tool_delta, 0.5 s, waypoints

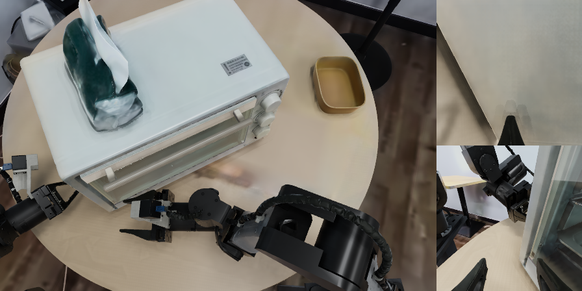R -173 639 120, -100 9 2, 2 -6 100, 55. L -289 654 194, 71 26 66, 47 -86 -17, 0. Camera 730, 2 92 40, 100 -2 0

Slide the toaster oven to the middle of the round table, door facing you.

R488500502502498506501 L509510502496502507500
